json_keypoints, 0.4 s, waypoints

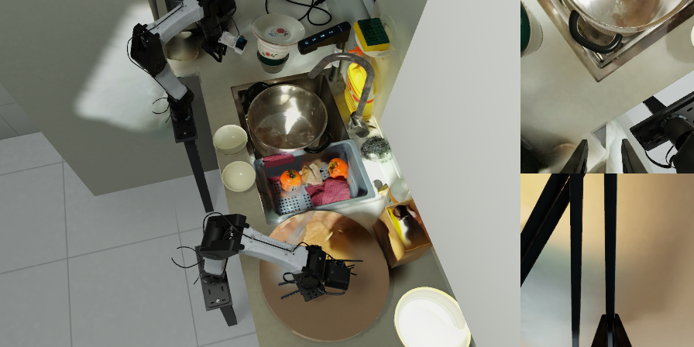R 267 -433 84, 1 0 -100, 15 -99 0, 6. L 184 400 196, 13 -10 -99, -58 -81 1, 32. Camera 80 -708 1440, 9 44 -89, 97 -23 -1
{"right": {"points": [266.0, -433.9, 203.6, 264.8, -420.5, 83.6, 268.8, -446.5, 83.5]}, "left": {"points": [168.6, 412.2, 314.3, 169.0, 378.8, 196.1, 199.4, 421.3, 195.8]}}

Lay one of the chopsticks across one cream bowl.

{"right": {"points": [260.7, -424.0, 240.3, 262.9, -414.0, 120.2, 266.3, -436.5, 120.6]}, "left": {"points": [168.5, 412.1, 314.3, 168.6, 378.2, 196.1, 199.8, 421.9, 195.8]}}
